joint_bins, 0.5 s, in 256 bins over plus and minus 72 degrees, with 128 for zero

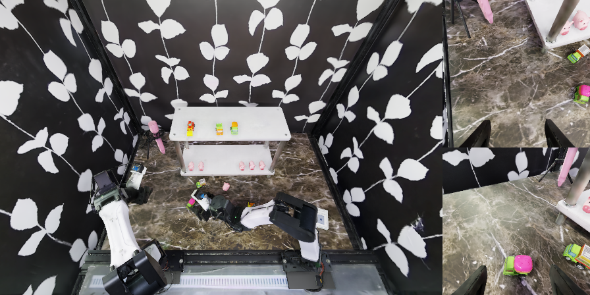R joints 66 115 52 41 4 1, 224 168 85, 44 82 -36, 88 -48 0, 67. L joints 35 60 51 -53 29 42, 245 379 179, 62 -16 -77, -24 -97 0, 57. Camera -110 60 906, 63 -1 -78, 0 -100 1

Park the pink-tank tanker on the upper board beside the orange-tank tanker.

128 131 129 127 125 126 187 128 128 128 128 128 128 161
